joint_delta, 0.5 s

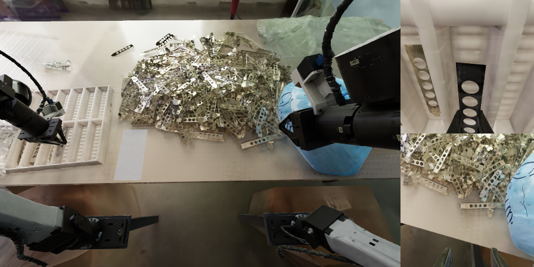R joints 30 63 76 -74 7 13, 217 -208 261, 47 13 -87, 27 -96 0, 40. L joints 29 110 75 -61 -3 24, 275 471 43, -11 -1 -99, 9 -100 0, 17. Camera 54 -7 568, 42 -1 -91, -2 -100 0

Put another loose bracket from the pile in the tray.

R500500500500500500501 L499525482536499499485
